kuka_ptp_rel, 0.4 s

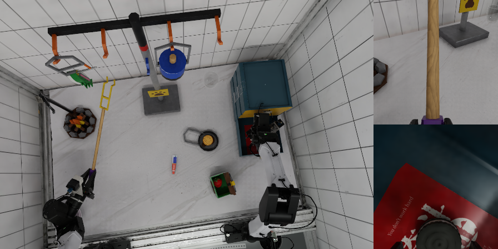R joints -12 114 79 -44 13 50, 393 -423 42, 13 -26 -96, -89 -46 1, 58. L joints 23 78 20 34 50 18, 336 305 135, 83 -49 -27, -50 -86 2, 20. Camera 283 -74 1164, 19 -3 -98, -14 -99 0

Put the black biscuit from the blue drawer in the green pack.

R: PTP_REL {A1 -0.05, A2 0.45, A3 -0.88, A4 1.29, A5 -0.01, A6 -0.04}
R: GRIP(58.8)
L: GRIP(9.1)
